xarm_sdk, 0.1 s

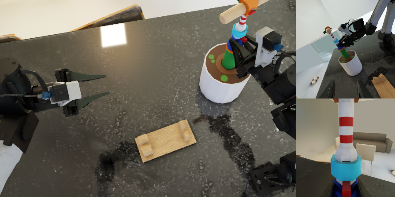R 348 -270 271, 95 29 9, 29 -96 1, 30. L 272 87 350, -1 -99 -10, -90 5 -44, 35. Camera 5 8 844, 39 -2 -92, -24 -97 -8
right.set_servo_cartesian([348.1, -270.0, 270.9, 4.9, -84.7, -168.2])
right.set_gripper_position(276)
left.set_servo_cartesian([272.3, 87.0, 349.7, -102.9, -63.2, -168.8])
left.set_gripper_position(325)

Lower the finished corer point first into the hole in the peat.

right.set_servo_cartesian([344.9, -269.9, 260.1, 6.3, -85.0, -169.2])
right.set_gripper_position(246)
left.set_servo_cartesian([272.2, 87.1, 349.5, -103.1, -63.3, -168.7])
left.set_gripper_position(327)
